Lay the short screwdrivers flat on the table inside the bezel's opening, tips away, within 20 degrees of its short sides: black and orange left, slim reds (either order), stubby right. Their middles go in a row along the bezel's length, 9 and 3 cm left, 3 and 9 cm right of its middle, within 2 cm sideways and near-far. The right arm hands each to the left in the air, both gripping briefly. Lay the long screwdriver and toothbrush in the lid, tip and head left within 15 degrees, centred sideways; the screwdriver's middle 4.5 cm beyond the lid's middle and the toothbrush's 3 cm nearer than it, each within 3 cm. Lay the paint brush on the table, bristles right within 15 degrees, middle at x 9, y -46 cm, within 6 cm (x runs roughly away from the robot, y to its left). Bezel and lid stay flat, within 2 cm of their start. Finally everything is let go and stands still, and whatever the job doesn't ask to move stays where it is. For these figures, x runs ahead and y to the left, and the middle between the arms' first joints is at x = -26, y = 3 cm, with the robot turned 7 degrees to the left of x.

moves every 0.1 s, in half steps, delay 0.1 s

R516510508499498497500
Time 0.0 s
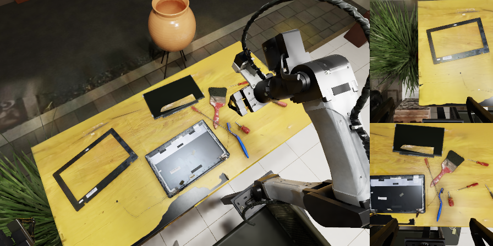C566 R542622328474589537583501556093 L402621238473588538584502554093

R532520517
R559538534498492492500
R575550546498484490500
R591564559499474486489
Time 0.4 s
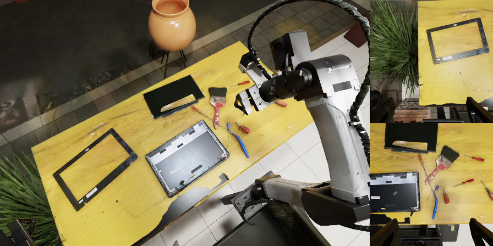C566 R552626331479591535584499554093 L402621238473588538584502554093

R600572568499466481489
R605576571498460478485
R606578574499456477491
R607580572497452476487
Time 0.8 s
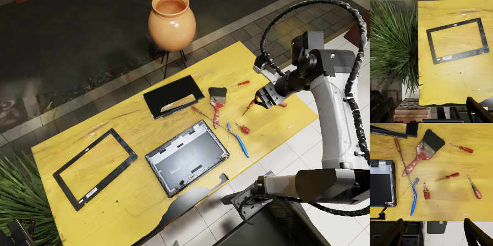C566 R571639342486595528579494562075 L402621238473588538584502554093

R609580571496452473491
R614582571496452473487
R619578574497454471491
R623574576497456471487
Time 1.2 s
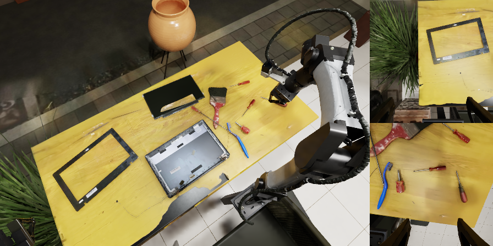C566 R592657353492598518563491577056 L402621238473588538584502554093

R623576576497458471491
R617582569493460474489
R612588562493464476494
R590588548492468480500
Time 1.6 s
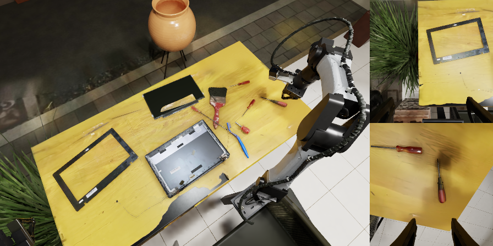C566 R608669363500599514551488585044 L402621238473588538584502554093

R573590534493474483500
R541580517492480489500
R520572506491484495500
R506558497488490501500
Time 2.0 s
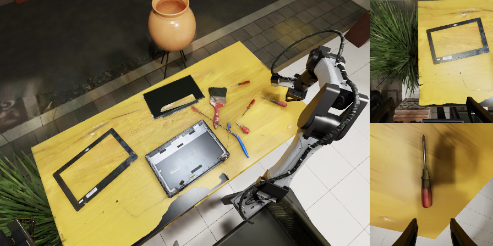C566 R617682367505599511541488590044 L402621238473588538584502554093

R499554488486494504500
R498538487489496503500
R497524489492496502500
R497514489494496503500
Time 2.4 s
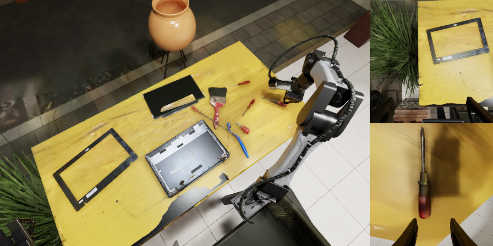C566 R617687368505599509540490591044 L402621238473588538584502554093

R497514489494498503500
R496514486494498503500
R496514486494498503500
R496514486494498503500
R497512489494498503500
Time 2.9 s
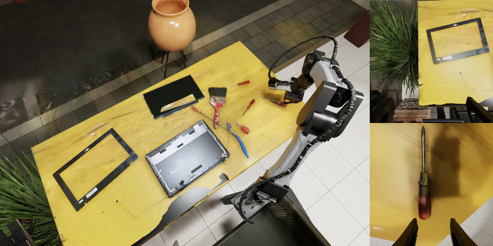C566 R617688367504600509539490592044 L402621238473588538584502554093

R498508492
R497504494
hold
R500494500
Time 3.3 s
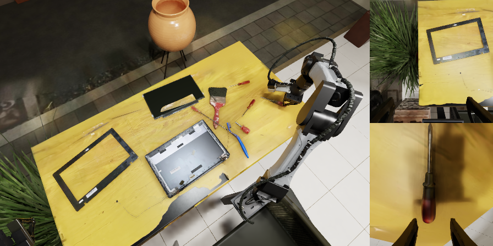C566 R617690366503600506539494592044 L402621238473588538584502554093

R501494503
R501494503
R500494504
R502494505
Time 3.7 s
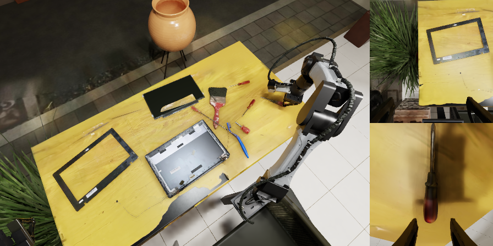C566 R617689366503600505539494592044 L402621238473588538584502554093

R502496505
R502496505
R500496504
R500498504
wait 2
